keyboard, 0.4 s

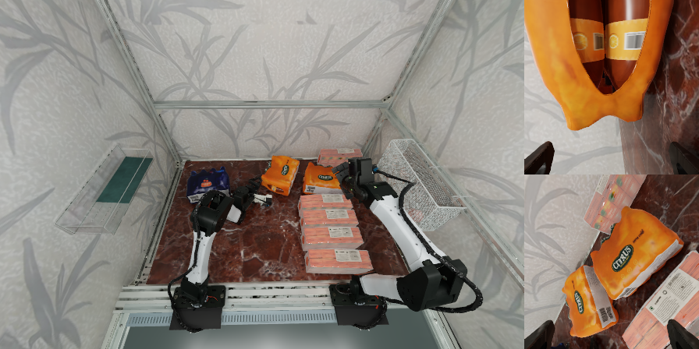R 326 634 502, 6 65 76, 49 64 -59, 92. L -26 840 618, 45 22 86, -11 97 -19, 92. Camera 901, -1 77 64, 100 1 0

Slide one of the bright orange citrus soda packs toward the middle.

-
